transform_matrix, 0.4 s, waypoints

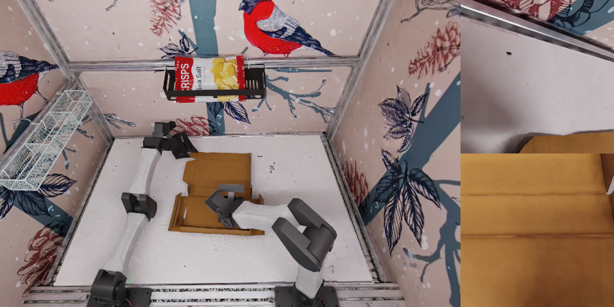R 282 -65 15, 63 -4 -78, -7 -100 -1, 41. L 602 123 32, 51 -57 -64, -3 -76 65, 54. Camera -127 -76 887, 65 1 -76, 0 -100 -2
right matrix: 0.773 -0.068 0.630 0.282 -0.056 -0.998 -0.039 -0.065 0.632 -0.005 -0.775 0.015; gripper: 0.041
left matrix: 0.858 -0.033 0.513 0.602 0.315 -0.756 -0.574 0.123 0.407 0.654 -0.638 0.032; gripper: 0.054

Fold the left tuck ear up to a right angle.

right matrix: 0.795 -0.067 0.603 0.276 -0.045 -0.998 -0.052 -0.070 0.605 0.014 -0.796 0.008; gripper: 0.042
left matrix: 0.842 -0.024 0.540 0.604 0.334 -0.762 -0.555 0.109 0.425 0.647 -0.633 0.045
